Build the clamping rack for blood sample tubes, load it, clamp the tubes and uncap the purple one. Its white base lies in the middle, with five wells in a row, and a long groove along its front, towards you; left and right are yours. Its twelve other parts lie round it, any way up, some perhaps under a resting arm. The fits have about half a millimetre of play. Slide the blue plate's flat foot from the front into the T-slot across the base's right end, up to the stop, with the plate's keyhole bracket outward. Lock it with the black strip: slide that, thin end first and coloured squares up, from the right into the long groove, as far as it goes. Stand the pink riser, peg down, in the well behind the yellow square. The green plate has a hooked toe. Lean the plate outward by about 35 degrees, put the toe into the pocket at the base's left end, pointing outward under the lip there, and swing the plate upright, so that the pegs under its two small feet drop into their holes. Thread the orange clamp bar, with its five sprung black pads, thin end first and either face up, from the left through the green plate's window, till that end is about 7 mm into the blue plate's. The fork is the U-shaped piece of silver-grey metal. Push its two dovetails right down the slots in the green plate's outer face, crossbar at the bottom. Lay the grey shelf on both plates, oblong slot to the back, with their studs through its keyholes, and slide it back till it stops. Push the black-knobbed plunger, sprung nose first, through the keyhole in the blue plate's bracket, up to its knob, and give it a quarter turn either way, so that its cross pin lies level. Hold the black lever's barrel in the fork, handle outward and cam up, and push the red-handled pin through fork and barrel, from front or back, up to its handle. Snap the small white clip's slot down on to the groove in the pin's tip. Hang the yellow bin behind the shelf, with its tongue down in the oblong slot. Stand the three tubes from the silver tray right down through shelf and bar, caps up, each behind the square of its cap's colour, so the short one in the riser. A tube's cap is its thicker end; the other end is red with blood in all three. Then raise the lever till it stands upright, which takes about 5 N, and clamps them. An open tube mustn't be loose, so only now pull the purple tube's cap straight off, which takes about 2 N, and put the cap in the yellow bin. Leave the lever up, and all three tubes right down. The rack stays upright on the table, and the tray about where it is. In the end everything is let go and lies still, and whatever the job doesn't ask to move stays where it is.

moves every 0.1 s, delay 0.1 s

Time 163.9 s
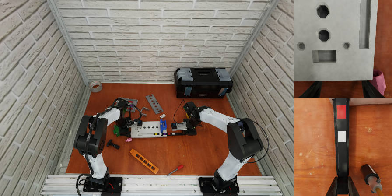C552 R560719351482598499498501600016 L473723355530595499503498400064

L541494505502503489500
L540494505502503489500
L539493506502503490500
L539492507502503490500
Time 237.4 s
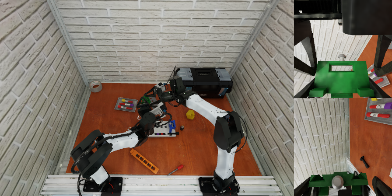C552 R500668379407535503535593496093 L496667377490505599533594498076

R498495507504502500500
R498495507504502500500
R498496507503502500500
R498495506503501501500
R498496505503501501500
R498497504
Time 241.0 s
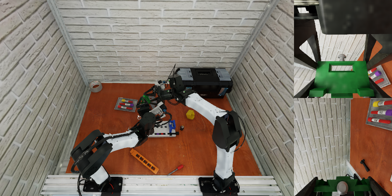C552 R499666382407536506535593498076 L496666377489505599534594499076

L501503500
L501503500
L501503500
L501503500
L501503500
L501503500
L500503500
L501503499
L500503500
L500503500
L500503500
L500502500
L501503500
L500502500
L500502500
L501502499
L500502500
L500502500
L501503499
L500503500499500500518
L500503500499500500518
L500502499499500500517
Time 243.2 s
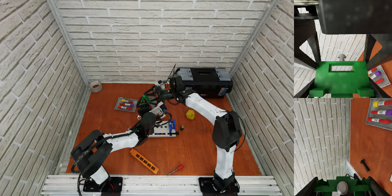C552 R499666381407535505535594498076 L496666377490505599534594499084

R501500502
R501501504
R501500504
R501500504 L499500496
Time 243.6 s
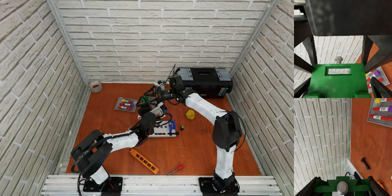C552 R499666380406535503535594499076 L497667377491506599533594497092

R501500504 L499499493
R501500504 L499499485
R501500504 L498499479
R501500504 L491500473499497497500
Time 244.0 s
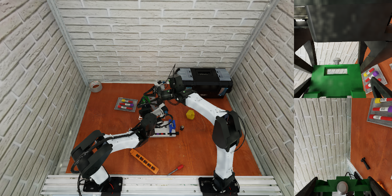C552 R499666380406535503535594498076 L499667375493506600532595497093

R500500504 L486501470497495495500
R500500504 L475505473493493492500
R500500503 L467509477490490489500
R499502501504499499490 L458516481486488486500
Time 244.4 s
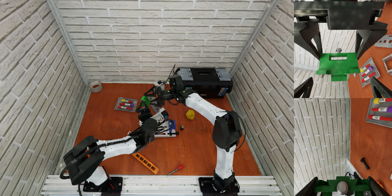C552 R499666380407535504535594498076 L497667367493510599536593494093

R499505500506496497490 L454523483483488485500
R498510497510491495490 L452526484481487484500
R497516494512487493490 L451525486480487483500
R497524489513484491490 L453523486480488482500
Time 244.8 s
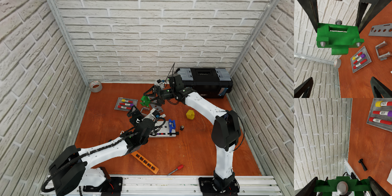C552 R499666381407537503537593507076 L485671362486526596550585484093

R497528485514481490490 L455522485481489481500
R496529481515479489490 L456521483481489481500
R495528479515478489490 L459520483481490481500
R496528478515478489490 L460519483481490481500
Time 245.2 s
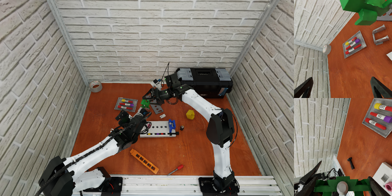C552 R498671381411545496542586528076 L471677358482546587566571476093

R498529478515478488490 L462518483481491480500
R499531480515479487490 L463518482481492480500
R500532481515479487490 L465517482481492480500
R501532480515479487490 L467516482481493480500
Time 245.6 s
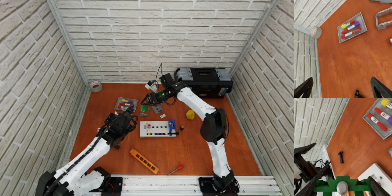C552 R495676377417554487541575552076 L457683354482564574580553474093

R502532480515479486490 L469515483482494480500
R502531480515479486490 L470515482482495480500
R502531481515479486490 L472514482483496481500
R502532481514479486490 L474513483483498481500
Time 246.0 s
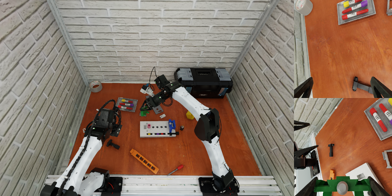C552 R494682374426565483535560572076 L443689350487580559592531478093

R503532481514480486490 L475515484483498481500
R504532482514480485490 L479515485484500483500
R504531482514480485490 L483513486486501484500
R503530484515480486490 L491507489490502488500
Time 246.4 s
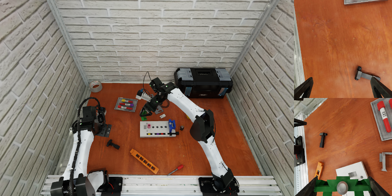C552 R493689370436575482525542587076 L432694345497590544598511484093

R504531484515480486490 L495503491493502490500
R504531485514481486490 L500500493496503494500
R505531486512483486490 L502499495497503496500
R506530488507487488490 L502499497498502498500
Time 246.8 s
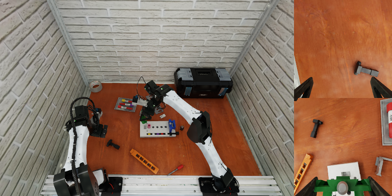C552 R491693368446583486510523597076 L430695343506593538599501483093

R508530489504490489490 L501498498
R508529490502493490490 L500498498
R508528490501494491490 L500498498
R505523491501495493490 L500498498
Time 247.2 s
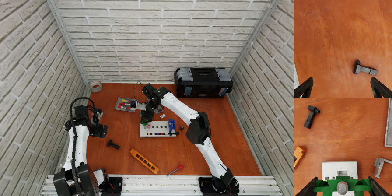C552 R491698366453587488502514599076 L430695343507593537598500482093

R503520491500496494490 L500498498
R503518492500497495490 L500498498
R504515492499498496490 L500498498
R505514491498499495490 L500498499
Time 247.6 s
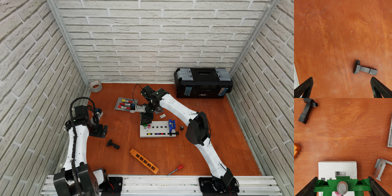C552 R491702366455589489499511599076 L430695343507593536598500482093

R504508491498499496490
R503505492498499497490
R504505491497499497490
R504505491497499497490
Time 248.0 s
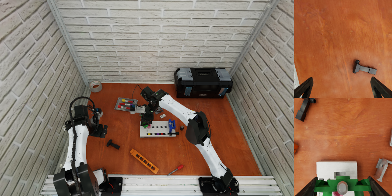C552 R491704366456589490498511599076 L430695343507593536598499482093

R504505491497500497490
R504505491497500497490
R504505491497500497490
R504505491497500497490
R505505490497500496490
R504503491497500497490
R504502492497500497490
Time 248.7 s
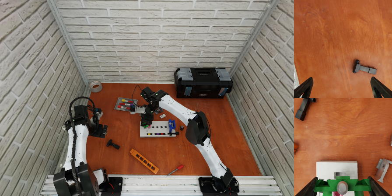C552 R491704366457590489498511599076 L430695343507593536598499482093

R504502492497500497490
R504502492497500497490
R504502493498500497490
R503502493498500498490
R503502493498500498490
R503502493497500498490
R503501493498500498490
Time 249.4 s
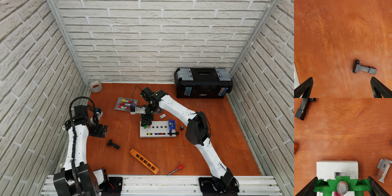C552 R492704365457590489498511599076 L430695343507593536598499482093

R503501493498500498490
R503501493498500498490
R503501493498500498490
R503501493498500498490
R503500494
R503498496
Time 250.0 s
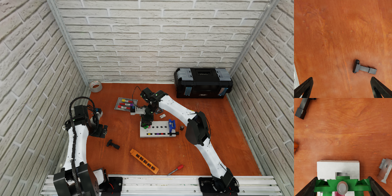C552 R492705365458590488498512599076 L430695343507593536598499482093

R502497497
R502496498
R502496499
R502496499
R501496499
R501496499
R501495500
R501495500
R501497499
R502498498500501499490
R502500497
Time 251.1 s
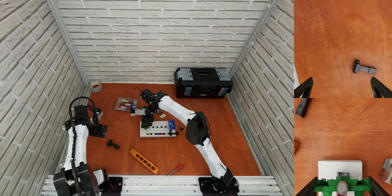C552 R492707364459590487498514599076 L430695343507593536598499482093

R501498498
R500498498500501500490
R499496500
R500496501
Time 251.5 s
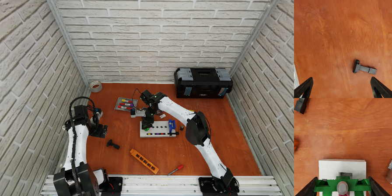C552 R493709362461591486498515599076 L430695343507593536598499482093

R500496501
R500496501
R500495501
R501495501
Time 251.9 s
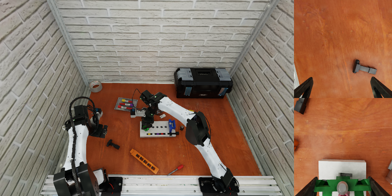C552 R493709362461591486498514599076 L430695343507593536598499482093

R501495501
R501495500
R501495501
R501495501
R501495501
R501495501
R501495500
R501495500
R501496501
R500496501
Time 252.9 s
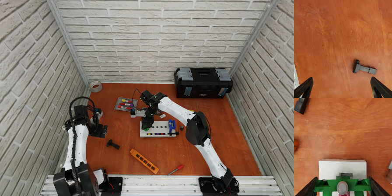C552 R493709362461591486498515599076 L430695343507593536598499482093

R500496501
R500496501
R500496501
R500496501
R500496501
R500496501
R500496501
R500496501
R500497501
R500498500
hold
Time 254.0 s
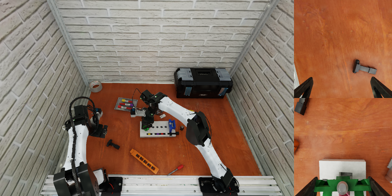C552 R493708362460591486499514599076 L430695343507593536598499482093

hold
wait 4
R500500501501501500490
R499500502
R499500503
